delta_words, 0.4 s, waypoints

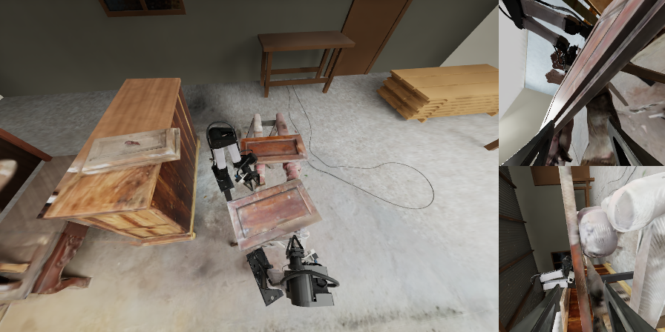R 231 887 126, 6 11 99, -8 99 -11, 57. L 34 872 427, 43 19 -88, -53 84 -7, 71. Camera 1667, 0 83 56, 100 0 0

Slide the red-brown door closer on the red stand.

R right 8 up 2 near 3 tipnear 1 cw 1 tipright 4 open 1 L right 7 up 3 away 5 tipaway 2 ccw 1 tipright 2 open 1
